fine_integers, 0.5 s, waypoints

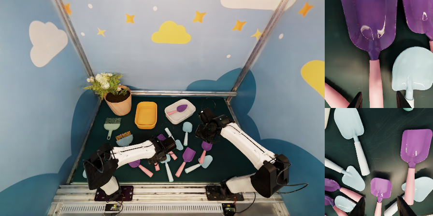R 270 -189 154, 22 8 -97, -47 -87 -17, 44. L 177 80 58, 20 4 -98, 25 -97 2, 44. Camera -116 70 872, 65 -3 -76, 0 -100 3
27012,-18860,15370,-28996,7558,-2956,4388,17704,8019,5847,-30900,-3987,-3147,4368

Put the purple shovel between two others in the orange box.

26339,-18744,14763,-29164,7293,-2295,4396,17381,8604,5393,-30633,-3930,-3050,4354
